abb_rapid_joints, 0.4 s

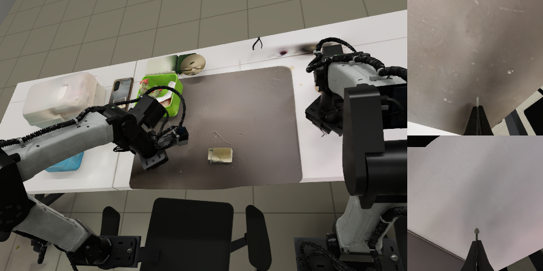R joints -1 103 64 -52 0 46, 305 -318 35, -2 0 -100, -74 -68 1, 1. L joints -33 101 64 -53 0 30, 250 147 43, -1 0 -100, -89 -46 1, 1. Camera -27 -189 717, 44 27 -86, 4 -96 -28
T_ROB_R: MoveAbsJ [-1.4,103.4,64.5,-52.1,0.1,46.0], vmax, fine, tool0;
T_ROB_R: g_MoveTo 1.3;
T_ROB_L: MoveAbsJ [-33.2,101.1,63.6,-53.4,0.1,29.8], vmax, fine, tool0;
T_ROB_L: g_MoveTo 0.9;

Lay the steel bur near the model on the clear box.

T_ROB_R: MoveAbsJ [-1.4,103.4,64.5,-52.0,0.1,46.0], vmax, fine, tool0;
T_ROB_R: g_MoveTo 0.0;
T_ROB_L: MoveAbsJ [-38.8,106.4,71.3,-55.6,0.2,5.2], vmax, fine, tool0;
T_ROB_L: g_MoveTo 0.0;
